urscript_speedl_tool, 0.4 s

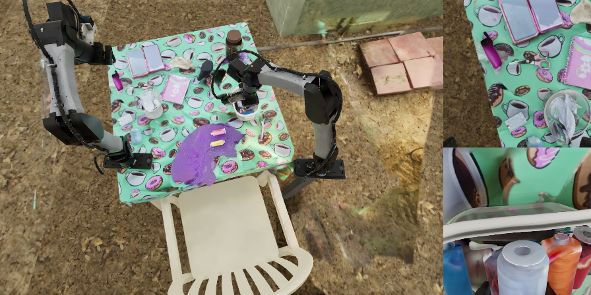R 108 927 570, -1 99 12, -21 -12 97, 38. L -427 696 601, 2 89 45, 100 -2 -2, 93. Camera 997, 0 93 36, 100 0 0

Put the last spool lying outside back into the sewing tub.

speedl(in_tool([-0.002, -0.002, -0.008, 0.01, -0.01, 0.00]), a=5) # right
rq_move(150) # right
speedl(in_tool([0.000, 0.000, 0.000, 0.00, 0.00, 0.00]), a=5) # left
rq_move(0) # left
